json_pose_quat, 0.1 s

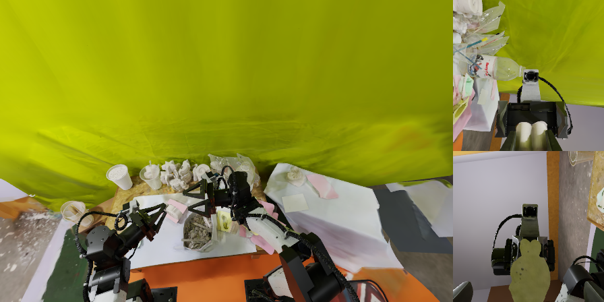R 249 52 262, -1 100 -4, -12 -4 -99, 91. L 229 138 258, 72 -69 -6, 13 5 99, 24. Camera -55 -58 862, 65 -4 -76, -7 -100 -1
{"right": {"position": [0.249, 0.052, 0.262], "rotation": [0.692, -0.719, 0.038, 0.045], "gripper": 0.091}, "left": {"position": [0.229, 0.138, 0.258], "rotation": [0.648, 0.650, 0.327, 0.226], "gripper": 0.024}}

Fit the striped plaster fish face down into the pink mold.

{"right": {"position": [0.239, 0.068, 0.260], "rotation": [0.692, -0.718, 0.043, 0.056], "gripper": 0.092}, "left": {"gripper": 0.017}}
